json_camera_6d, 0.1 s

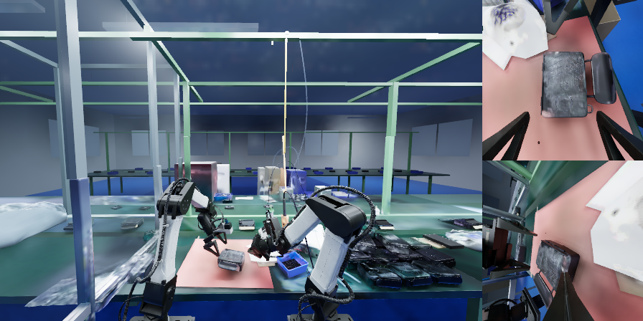R 43 442 710, -66 53 53, 67 73 11, 0. L -98 440 733, 56 82 -13, -27 4 -96, 94. Camera 562, 0 -100 -6
{"right": {"position": [0.043, 0.442, 0.710], "rotation": [0.335, -0.429, 0.839, 0.672, 0.733, 0.106], "gripper": 0.000}, "left": {"position": [-0.098, 0.440, 0.733], "rotation": [0.782, -0.573, -0.245, -0.273, 0.038, -0.961], "gripper": 0.094}}

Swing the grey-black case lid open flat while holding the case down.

{"right": {"position": [0.043, 0.442, 0.710], "rotation": [0.335, -0.429, 0.839, 0.673, 0.732, 0.106], "gripper": 0.000}, "left": {"position": [-0.099, 0.453, 0.733], "rotation": [0.782, -0.569, -0.255, -0.273, 0.055, -0.960], "gripper": 0.094}}
